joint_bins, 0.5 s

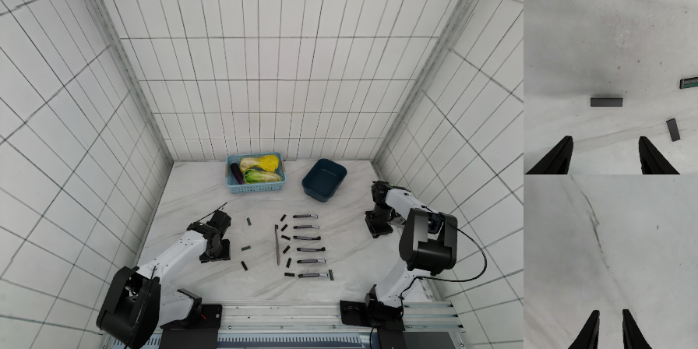R joints -7 103 69 -61 10 75, 280 -397 51, -13 -14 -98, -99 -4 14, 22. L joints -23 72 40 -52 -2 -28, 190 232 58, 11 0 -99, 10 -100 1, 57. Camera -118 61 892, 65 0 -76, 0 -100 -1

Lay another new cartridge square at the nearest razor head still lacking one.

128 128 128 128 128 128 60 136 151 127 143 134 132 157
